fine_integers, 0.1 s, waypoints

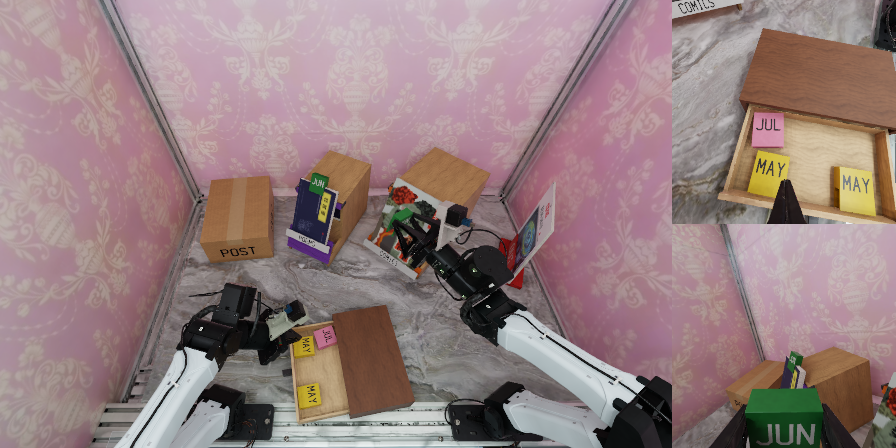R 322 -85 355, 76 62 17, 65 -73 -23, 46. L 151 154 134, 21 -69 -69, -93 -35 7, 0. Camera -122 61 885, 63 0 -77, 0 -100 0
32220,-8508,35513,-16392,-3767,-17807,4564,15103,15419,13400,20762,-13936,8252,0

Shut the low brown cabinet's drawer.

34749,-9504,35317,-17694,-2754,-18784,0,13364,18731,10659,22482,-14428,7046,0
